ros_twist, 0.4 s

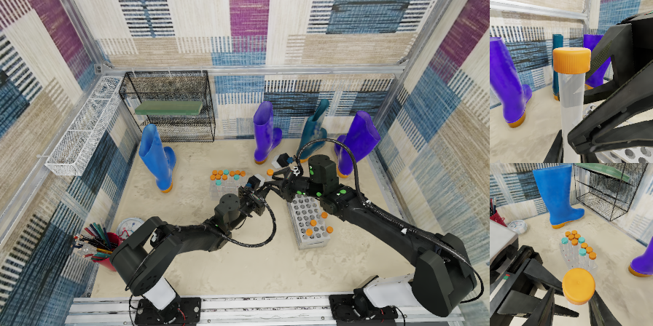R 331 -25 239, 46 81 -37, 87 -50 -3, 34. L 333 -17 201, 70 -71 -3, -71 -71 0, 14. Camera -114 60 889, 62 0 -78, -2 -100 -1

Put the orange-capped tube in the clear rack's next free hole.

right_twist: {linear: {x: -0.002, y: 0.000, z: -0.020}, angular: {x: -0.02, y: 0.03, z: 0.01}}
right_gripper: {position: 0.035}
left_twist: {linear: {x: 0.000, y: 0.000, z: 0.000}, angular: {x: 0.00, y: 0.00, z: 0.00}}
left_gripper: {position: 0.007}
